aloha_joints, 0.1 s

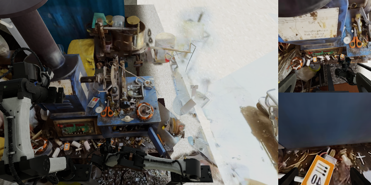R joints 80 190 133 -16 59 72, 233 161 -264, 87 -1 -49, -2 -100 -1, 80. L joints 13 76 98 -85 6 11, 268 353 303, 47 -1 -88, 0 -100 1, 94. Camera -142 -29 933, 57 -1 -82, 0 -100 2
[0.220, 1.326, 1.708, -1.478, 0.105, 0.192, 1.00, 1.393, 3.324, 2.315, -0.273, 1.036, 1.252, 0.86]

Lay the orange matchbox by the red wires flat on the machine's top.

[0.220, 1.326, 1.708, -1.478, 0.105, 0.192, 1.00, 1.380, 3.324, 2.313, -0.261, 1.027, 1.222, 0.86]
